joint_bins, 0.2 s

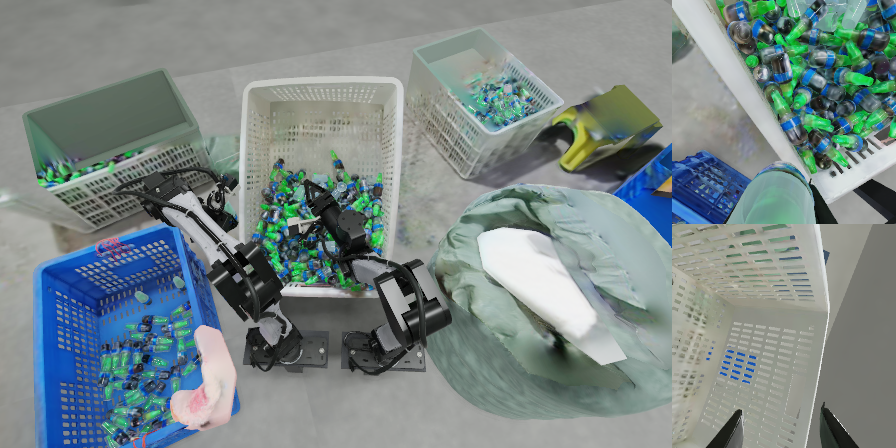R joints 27 84 30 59 -8 -110, 367 86 554, 81 58 9, -28 24 93, 44. L joints 47 95 91 -82 32 77, 276 293 518, 41 -31 -86, -53 -85 5, 30. Camera -173 14 1304, 50 0 -87, 4 -100 2

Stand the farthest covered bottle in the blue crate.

128 128 128 128 128 128 124 147 149 139 133 128 125 55
